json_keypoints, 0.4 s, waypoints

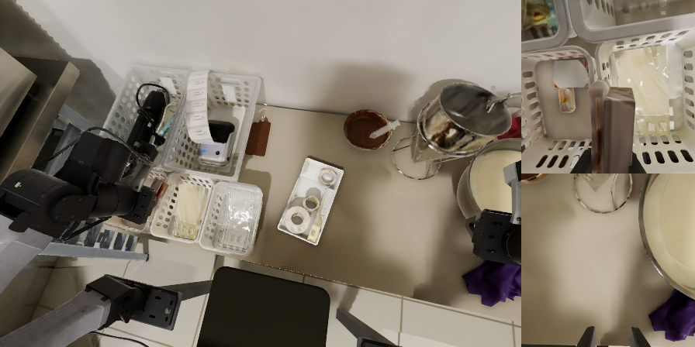R 273 -336 203, 41 0 -91, 0 -100 0, 26. L 223 288 143, 24 5 -97, -14 -99 -9, 23. Camera 140 -34 671, 33 16 -93, 20 -98 -10
{"right": {"points": [223.7, -335.6, 312.7, 273.0, -312.9, 203.2, 273.0, -359.0, 203.3]}, "left": {"points": [193.2, 281.6, 259.0, 219.6, 266.2, 140.9, 225.6, 309.0, 144.6]}}

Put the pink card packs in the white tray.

{"right": {"points": [223.6, -335.6, 312.6, 273.0, -312.5, 203.2, 273.0, -359.4, 203.4]}, "left": {"points": [194.2, 134.5, 261.8, 221.1, 117.8, 144.4, 226.2, 157.5, 146.7]}}
